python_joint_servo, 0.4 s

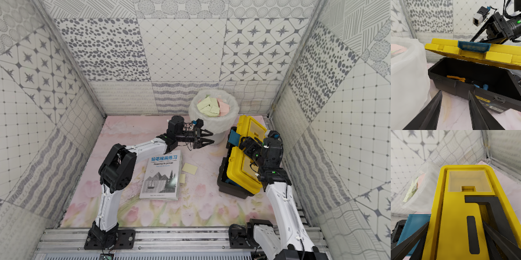R joints -4 55 44 -17 -8 35, 336 -311 234, 88 5 -48, -26 -78 -56, 86. L joints -33 125 91 20 50 13, 396 -138 206, 3 -99 -15, -100 -3 2, 47. Camera -113 -58 887, 63 0 -77, -1 -100 0
right.servo_j([-0.074, 0.965, 0.769, -0.294, -0.136, 0.615])
right.gripper.move(0.086)
left.servo_j([-0.577, 2.175, 1.581, 0.348, 0.880, 0.219])
left.gripper.move(0.047)

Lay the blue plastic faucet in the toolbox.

right.servo_j([0.187, 1.111, 0.776, -0.426, 0.296, 0.481])
right.gripper.move(0.045)
left.servo_j([-0.577, 2.176, 1.581, 0.349, 0.880, 0.220])
